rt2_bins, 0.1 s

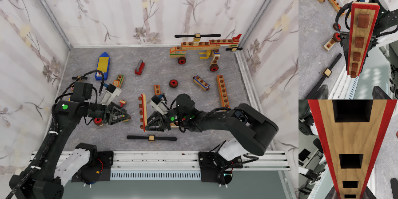R 113 38 179, -37 93 -6, 69 23 -68, 31. L 145 126 235, 5 -91 -40, -65 -34 69, 57. Camera -127 9 879, 47 2 -88, 1 -100 -2

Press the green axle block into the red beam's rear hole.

0 128 128 128 128 128 128 255 128 126 126 127 128 128 102
